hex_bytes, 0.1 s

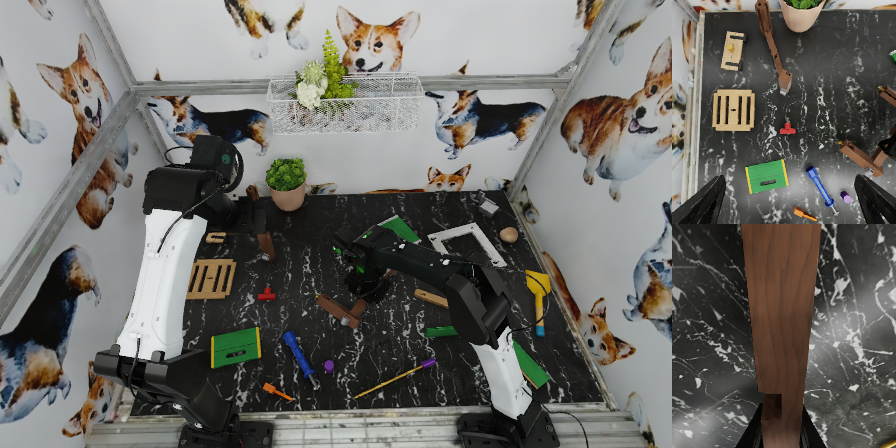R 68 836 442, 0 100 -1, 80 0 -60, 22. L -211 540 459, -2 87 49, 100 1 3, 94. Camera 891, -1 76 64, 100 1 0

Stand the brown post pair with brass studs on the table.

8167D777C88F7F97D2FFF7C98B27D879C83F79F428
